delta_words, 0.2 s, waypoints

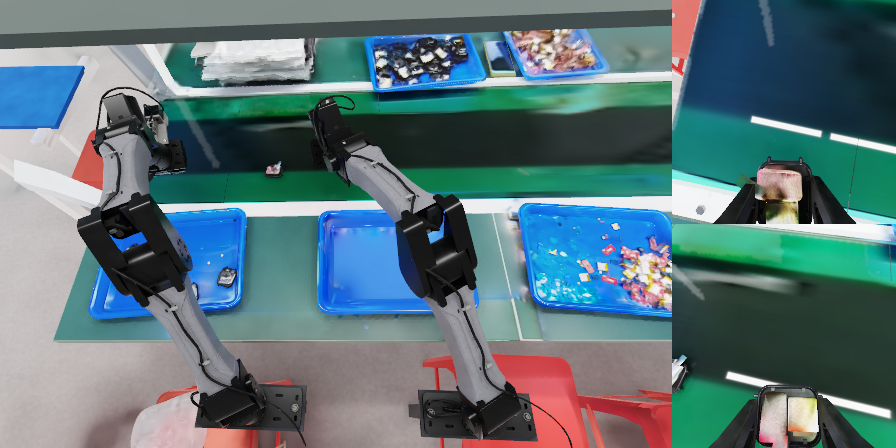R -40 689 562, -14 72 68, 98 1 19, 44. L -418 678 524, -10 87 47, 98 1 18, 38. Camera 772, -4 89 46, 100 4 0

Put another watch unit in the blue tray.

R left 2 up 7 away 4 tipaway 2 tipleft 1 close 24 L left 2 down 2 away 2 tipaway 1 close 18
